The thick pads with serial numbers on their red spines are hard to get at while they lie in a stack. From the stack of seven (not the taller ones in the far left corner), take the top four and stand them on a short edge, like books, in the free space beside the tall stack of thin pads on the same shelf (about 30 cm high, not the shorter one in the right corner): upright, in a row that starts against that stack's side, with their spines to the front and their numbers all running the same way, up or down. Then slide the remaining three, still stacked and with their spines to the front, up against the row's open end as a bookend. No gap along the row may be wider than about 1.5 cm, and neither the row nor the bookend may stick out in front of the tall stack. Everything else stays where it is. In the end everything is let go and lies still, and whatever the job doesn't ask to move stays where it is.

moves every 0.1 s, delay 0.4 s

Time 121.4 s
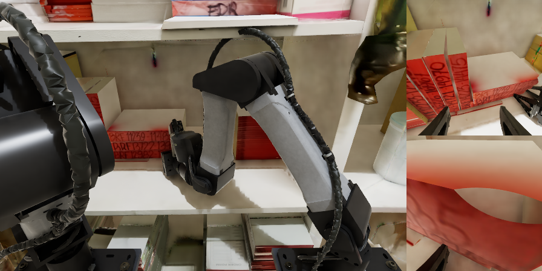C529 R475600406461528588591501540058 L428558382524526593597500475059

R458488507503486506500
R456488507503486506500
R457488501503484506500
R456487495503482507500
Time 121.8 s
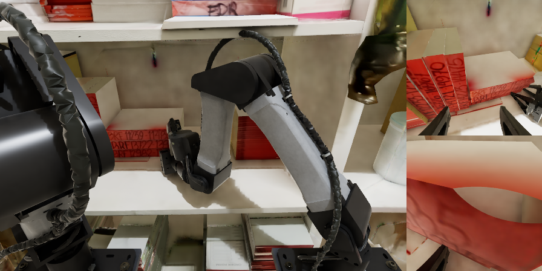C529 R474600407461527588592500540057 L428558382524526593597500475059

R449487493503479507500
R449488493503479507500
R449487491502479507500
R449487491502479507500
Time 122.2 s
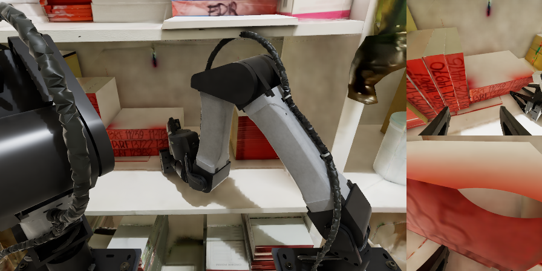C529 R474600409463527589592500539057 L428558382524526593597500475059

R451487489502479507500
R452487487502479507500
R453486485502479507500
R500500500500500500500
hold
R499499498
R498499497
R498499497
R498499497
R497499497
R498499497
R498499497
R498499497
R498499498
R498499498
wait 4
R503493487502500501504
R507487475503500501500
R507487477503501501500
R512484483505503503506
R517483491506505504506
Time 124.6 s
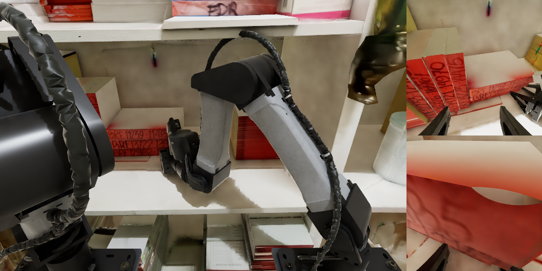C529 R474600408462527588592500539057 L428558382524526593597500475059

R521485490506505503500
R515486495505504503500
R512484497505504504505
R511485499505503504505
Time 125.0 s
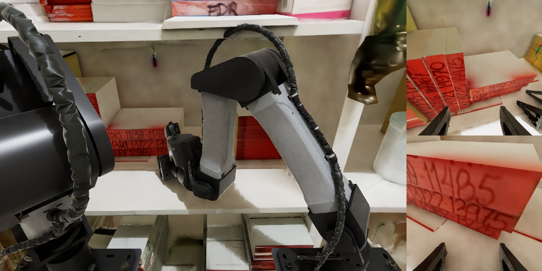C529 R474598398459528587590499543064 L428558382524526593597500475059

R512487498504503503500
R511489499504503503500
R510489499504503503500
R510489499504503503500
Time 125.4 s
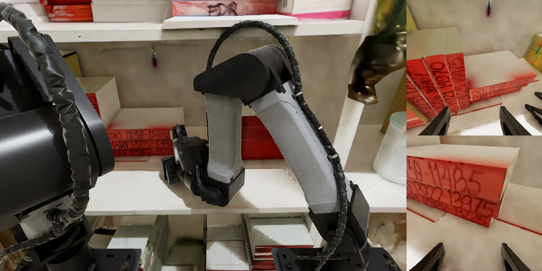C529 R478597394459526587590499543068 L428558382524526593597500475059

R510489499504503502500
R509489500504503502500
R507490503503503502500
R505491504503504502500
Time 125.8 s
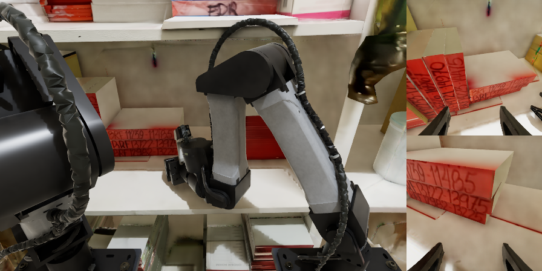C529 R481596392458525587590500543069 L428558382524526593597500475059

R504493505503504502500
R505494505502504502500
R505495505502503502500
R504496504502503501500
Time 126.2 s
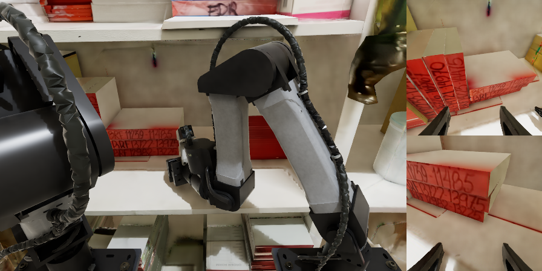C529 R482594390458524588590500543069 L428558382524526593597500475059

R504497504
R503499503
R502500502
hold
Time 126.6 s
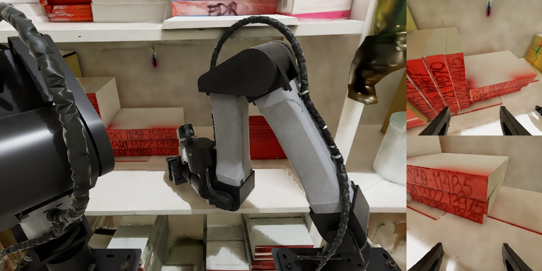C529 R482593391459522588591500542069 L428558382524526593597500475059

hold
R500502500
R499502500
hold
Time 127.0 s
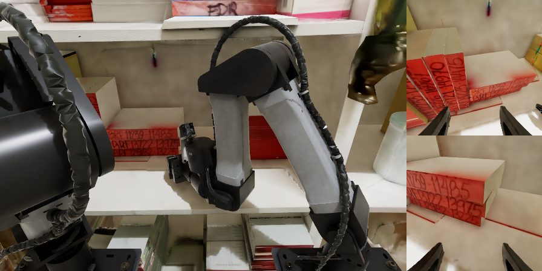C529 R483592391460521589591500541069 L428558382524526593597500475059

R500502500
hold
hold
hold
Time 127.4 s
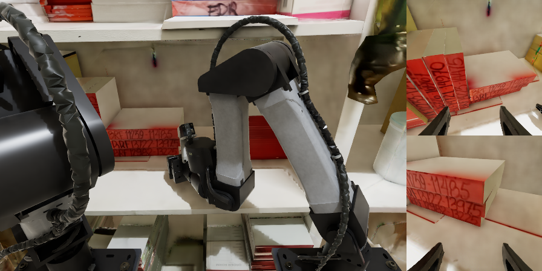C529 R483592391460521589591500541069 L428558382524526593597500475059

hold
hold
hold
hold
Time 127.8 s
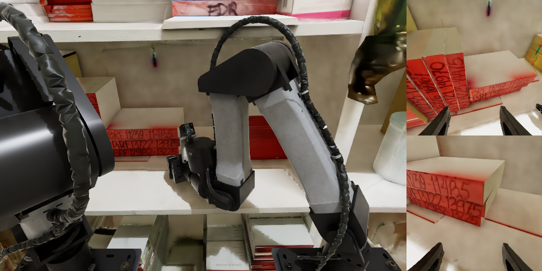C529 R483592391460521589591500541069 L428558382524526593597500475059

hold
hold
hold
hold
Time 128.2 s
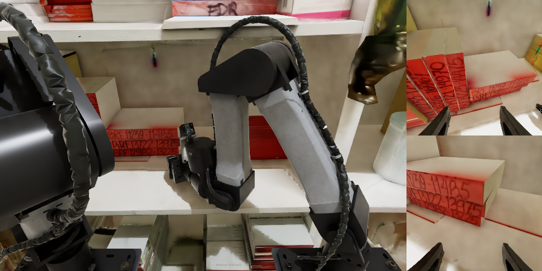C529 R483592391460521589591500541070 L428558382524526593597500475059

done
